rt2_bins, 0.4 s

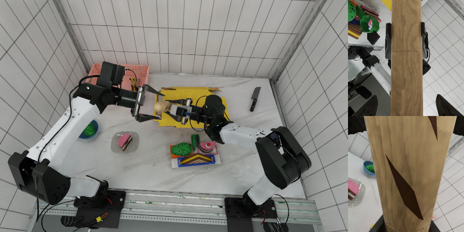R 313 47 249, 25 97 0, 73 -19 65, 40. L 257 68 322, 8 -92 -38, 74 -20 64, 79. Camera -145 0 856, 56 3 -83, 5 -100 1

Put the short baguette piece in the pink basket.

0 128 128 128 128 128 128 255 128 128 128 128 128 128 33
